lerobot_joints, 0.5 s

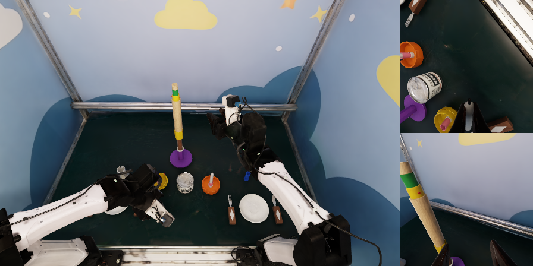R joints 19 74 61 8 -13 3, 400 -125 359, 84 53 -10, 52 -85 -9, 49. L joints -49 71 50 -46 12 80, 152 70 122, 8 -42 -91, -72 60 -34, 11. Camera -125 -53 885, 64 -2 -77, -1 -100 2
{"right_j1.pos": 19.4, "right_j2.pos": 74.1, "right_j3.pos": 60.7, "right_j4.pos": 7.9, "right_j5.pos": -12.7, "right_j6.pos": 3.3, "right_grip.pos": 49, "left_j1.pos": -48.7, "left_j2.pos": 71.5, "left_j3.pos": 50.1, "left_j4.pos": -45.6, "left_j5.pos": 12.5, "left_j6.pos": 80.4, "left_grip.pos": 12}

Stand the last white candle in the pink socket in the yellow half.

{"right_j1.pos": 19.4, "right_j2.pos": 74.1, "right_j3.pos": 60.7, "right_j4.pos": 7.9, "right_j5.pos": -12.7, "right_j6.pos": 3.3, "right_grip.pos": 50, "left_j1.pos": -32.0, "left_j2.pos": 66.5, "left_j3.pos": 44.0, "left_j4.pos": -31.6, "left_j5.pos": 34.1, "left_j6.pos": 73.8, "left_grip.pos": 7}
